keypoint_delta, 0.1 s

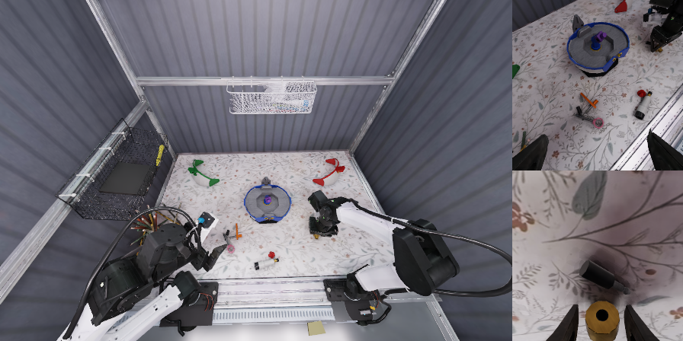R 267 776 275, -1 100 -1, 99 1 -16, 43. L -138 543 180, 50 64 58, 76 0 -65, 90. Camera 792, -1 77 64, 100 1 0

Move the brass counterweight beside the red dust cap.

R501501499525500495472500504 L500500500503500497496500503
